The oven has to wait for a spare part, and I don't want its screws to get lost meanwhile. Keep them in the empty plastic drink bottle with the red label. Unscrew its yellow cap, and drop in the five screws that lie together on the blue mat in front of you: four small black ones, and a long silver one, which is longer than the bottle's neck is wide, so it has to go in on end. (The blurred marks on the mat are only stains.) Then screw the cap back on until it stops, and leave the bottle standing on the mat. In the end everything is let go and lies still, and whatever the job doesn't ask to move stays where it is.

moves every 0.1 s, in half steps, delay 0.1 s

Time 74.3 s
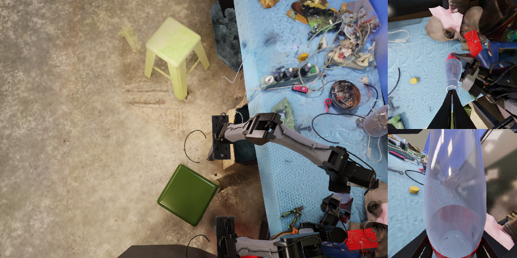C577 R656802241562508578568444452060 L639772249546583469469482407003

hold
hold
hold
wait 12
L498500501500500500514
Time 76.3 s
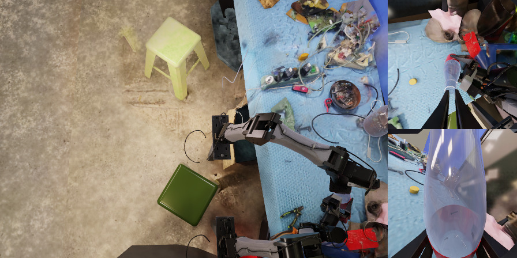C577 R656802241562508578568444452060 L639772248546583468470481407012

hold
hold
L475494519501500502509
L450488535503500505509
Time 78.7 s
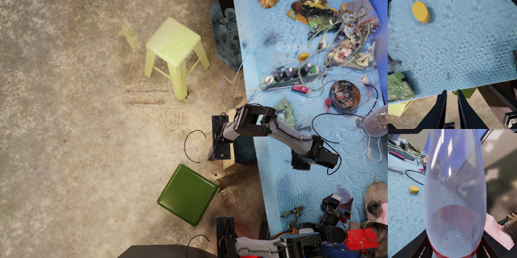C577 R656802241562508578568444452060 L611807277512599493487494401021

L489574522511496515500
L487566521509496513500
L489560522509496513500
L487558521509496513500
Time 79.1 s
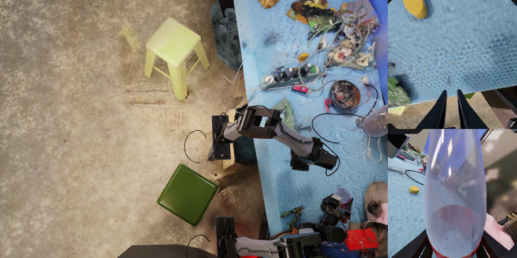C577 R656802241562508578568444452060 L611812277510599494487496401021

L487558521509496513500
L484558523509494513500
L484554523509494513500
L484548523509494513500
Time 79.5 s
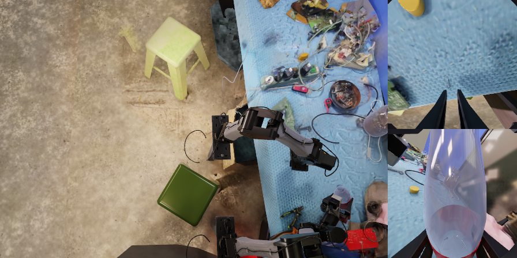C577 R656802241562508578568444452060 L611815277509599495487496401021

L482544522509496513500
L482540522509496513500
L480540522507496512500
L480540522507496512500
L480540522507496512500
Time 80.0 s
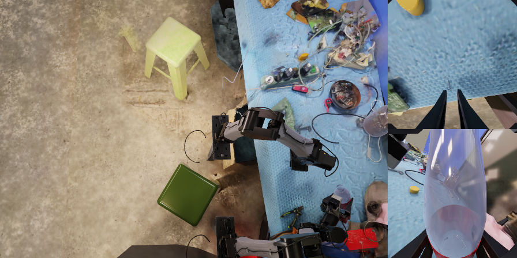C577 R656802241562508578568444452060 L612816277509599495487497401021

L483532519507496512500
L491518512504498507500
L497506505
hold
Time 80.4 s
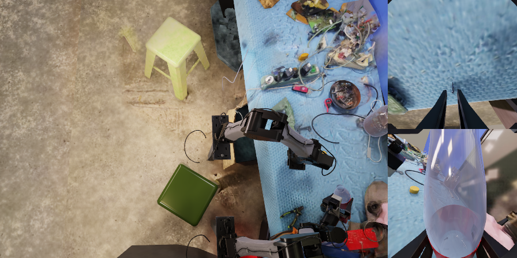C577 R656802241562508578568444452060 L610821279504600498489499401021

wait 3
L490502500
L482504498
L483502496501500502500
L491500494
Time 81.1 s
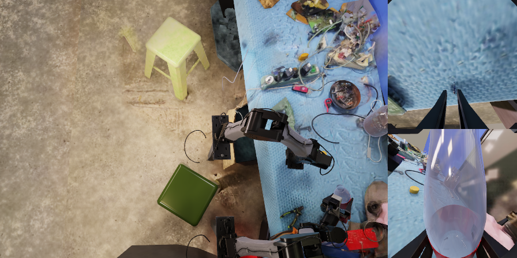C577 R656802241562508578568444452060 L607823281502600500490500401021

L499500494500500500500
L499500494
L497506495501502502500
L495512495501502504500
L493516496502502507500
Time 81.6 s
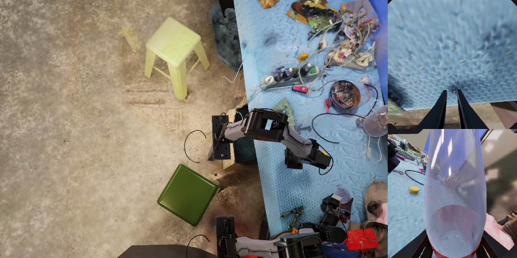C577 R656802241562508578568444452060 L607824281501600500490500400021

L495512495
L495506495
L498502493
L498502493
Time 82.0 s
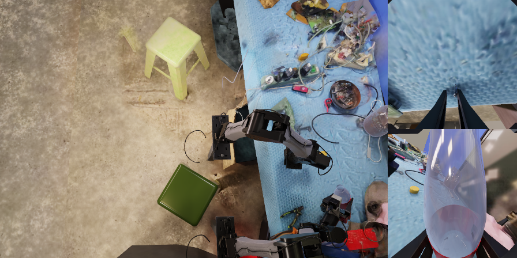C577 R656802241562508578568444452060 L607825281499600501490500400021

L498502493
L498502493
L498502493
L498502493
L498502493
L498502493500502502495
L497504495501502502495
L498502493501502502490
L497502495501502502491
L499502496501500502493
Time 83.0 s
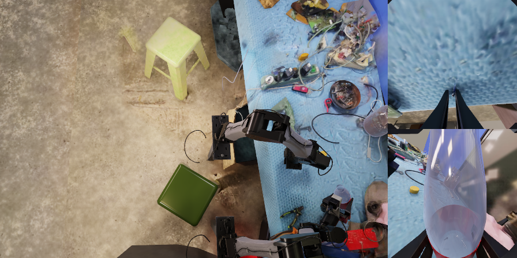C577 R656802241562508578568444452060 L606825280499600500490500401009

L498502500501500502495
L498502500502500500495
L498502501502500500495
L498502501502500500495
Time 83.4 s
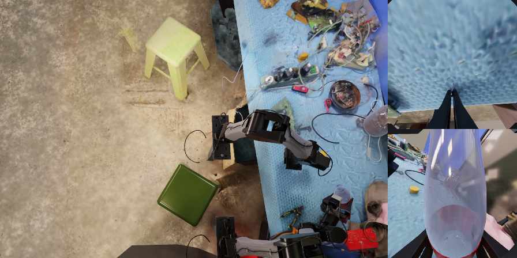C577 R656802241562508578568444452060 L606825280499600500490500401006

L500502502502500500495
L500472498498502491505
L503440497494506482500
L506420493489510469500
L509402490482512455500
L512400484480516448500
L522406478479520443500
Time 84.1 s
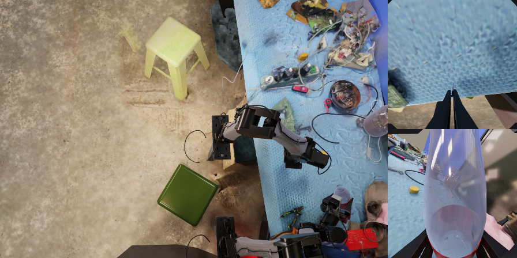C577 R656802241562508578568444452060 L605815280513599496488497401006

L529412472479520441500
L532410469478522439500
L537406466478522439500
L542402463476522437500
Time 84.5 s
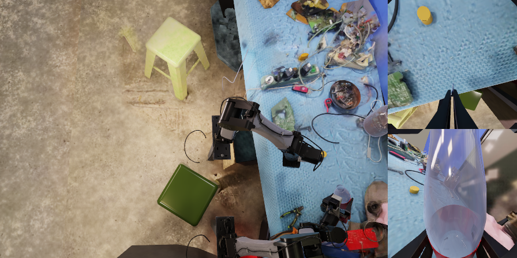C577 R656802241562508578568444452060 L606807279531594488481493402006

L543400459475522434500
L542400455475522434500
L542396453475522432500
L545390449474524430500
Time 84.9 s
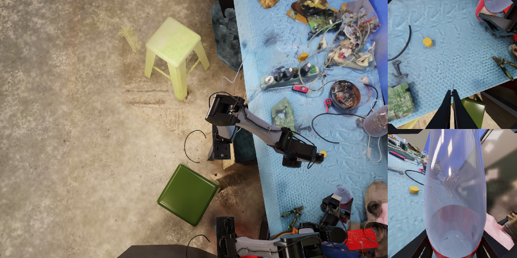C577 R656802241562508578568444452060 L610798275553581477473491404006

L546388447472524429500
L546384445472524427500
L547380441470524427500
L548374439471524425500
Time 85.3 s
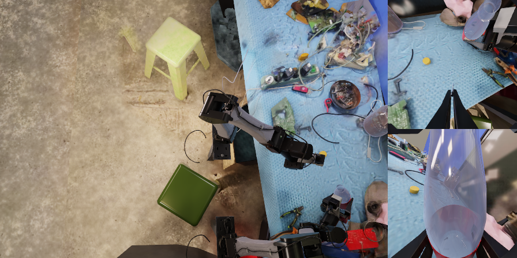C577 R656802241562508578568444452060 L614792271567567468465490407006

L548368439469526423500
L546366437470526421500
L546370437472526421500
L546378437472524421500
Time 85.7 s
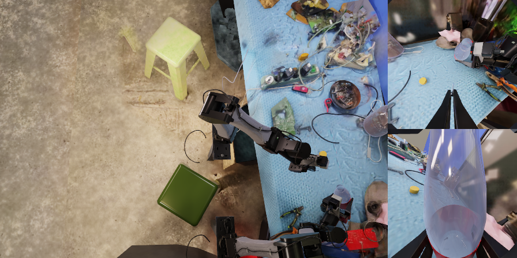C577 R656802241562508578568444452060 L621783265578545457457491410006

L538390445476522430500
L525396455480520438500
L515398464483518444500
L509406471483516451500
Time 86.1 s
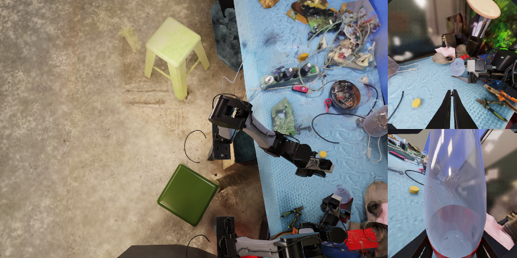C577 R656802241562508578568444452060 L628778259583524450450494414006

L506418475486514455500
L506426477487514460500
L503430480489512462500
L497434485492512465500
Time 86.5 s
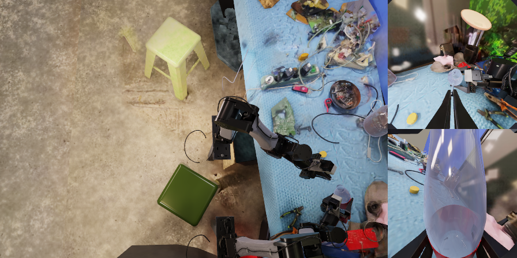C577 R656802241562508578568444452060 L631775256583515446447494416006

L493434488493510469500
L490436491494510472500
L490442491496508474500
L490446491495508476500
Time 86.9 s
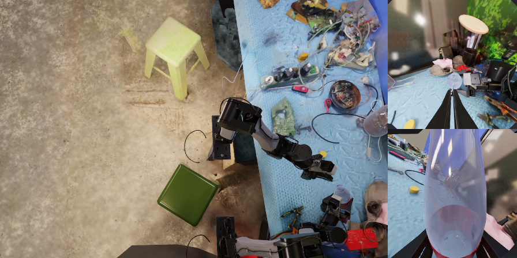C577 R656802241562508578568444452060 L631774255583511445445496416006

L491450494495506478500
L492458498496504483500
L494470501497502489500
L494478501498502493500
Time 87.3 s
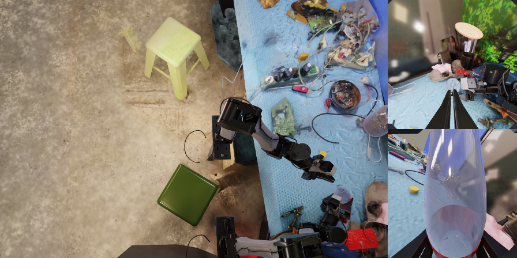C577 R656802241562508578568444452060 L630769254582504443443499418006

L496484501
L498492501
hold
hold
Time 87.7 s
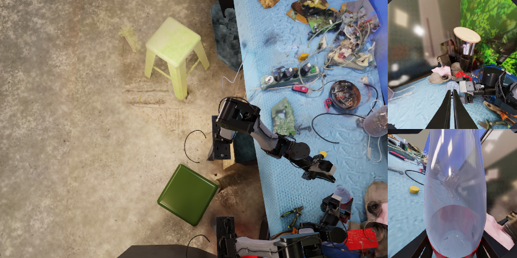C577 R656802241562508578568444452060 L630767254581501442442500419006

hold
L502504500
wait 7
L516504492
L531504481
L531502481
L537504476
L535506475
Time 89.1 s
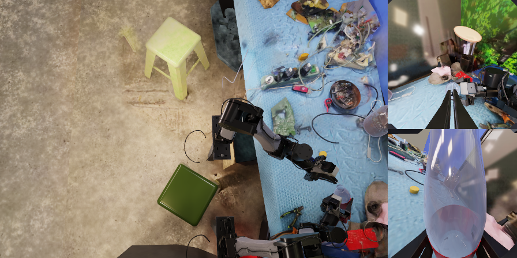C577 R656802241562508578568444452060 L632767253581502442442500419006

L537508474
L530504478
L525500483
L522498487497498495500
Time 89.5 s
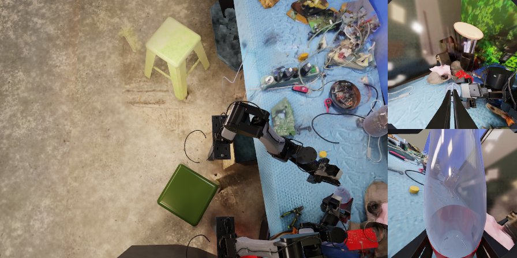C577 R656802241562508578568444452060 L636770250581505441441499419006

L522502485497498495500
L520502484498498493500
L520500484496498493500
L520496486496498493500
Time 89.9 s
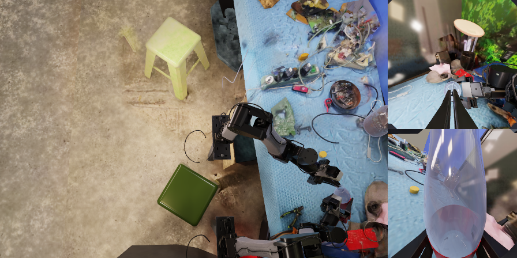C577 R656802241562508578568444452060 L637773249581506441441499419006

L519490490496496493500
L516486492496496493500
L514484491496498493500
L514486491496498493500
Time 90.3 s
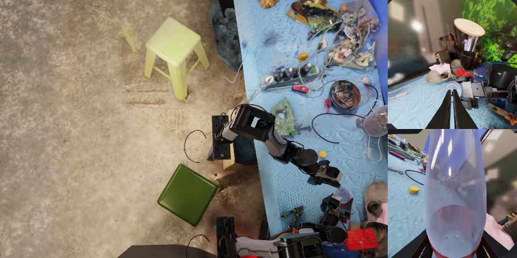C577 R656802241562508578568444452060 L637774249581505442442499419006

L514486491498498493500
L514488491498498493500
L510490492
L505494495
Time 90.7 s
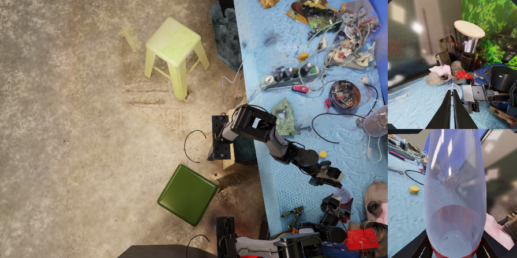C577 R656802241562508578568444452060 L639773248581503442442500419006

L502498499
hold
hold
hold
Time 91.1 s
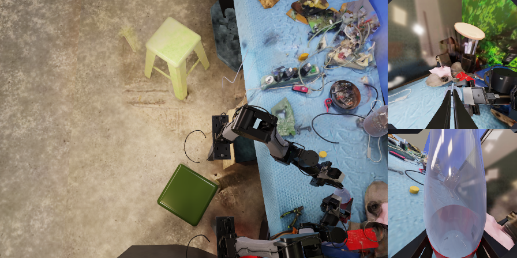C577 R656802241562508578568444452060 L639772248582501442442500418006

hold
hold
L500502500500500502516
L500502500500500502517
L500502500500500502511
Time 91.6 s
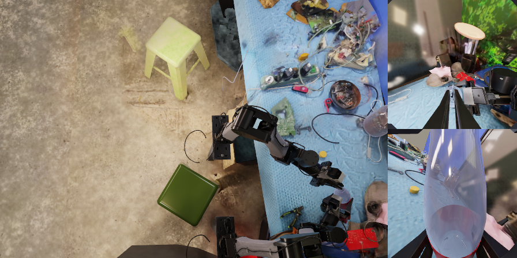C577 R656802241562508578568444452060 L639772248582501442442500418021

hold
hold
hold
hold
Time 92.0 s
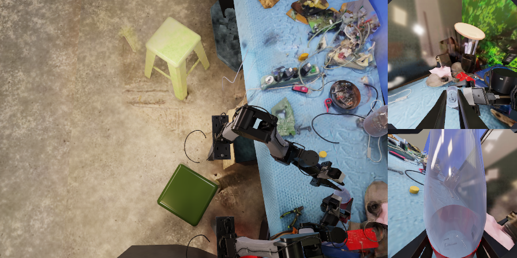C577 R656802241562508578568444452060 L639772248582501442442500418021

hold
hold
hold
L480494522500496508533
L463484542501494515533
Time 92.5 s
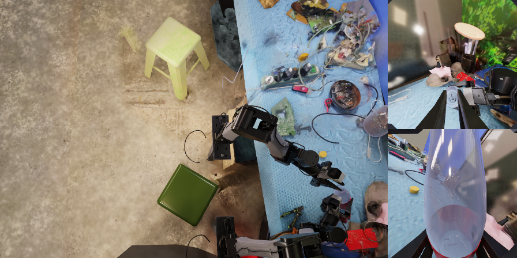C577 R656802241562508578568444452060 L639773248582502442442500418037

L461480544501494513518
L466488554501488523500
L483520562503480538500
L495548571504474552500
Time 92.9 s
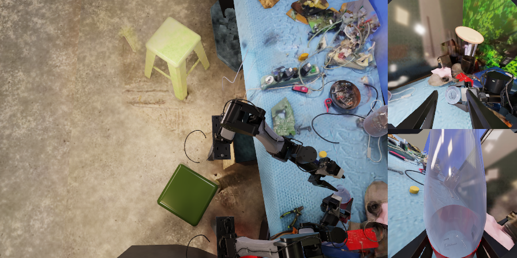C577 R656802241562508578568444452060 L635766252583505444444497417054

L501548572503472554500
L510542570501472554500
L511540566502472552500
L511542564502472552500
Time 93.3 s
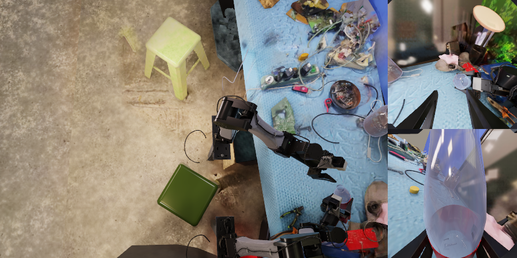C577 R656802241562508578568444452060 L637773262585529457459486410054

L510546560502472552500
L511554558501470554500
L511568556503470556500
L510580554502470560500
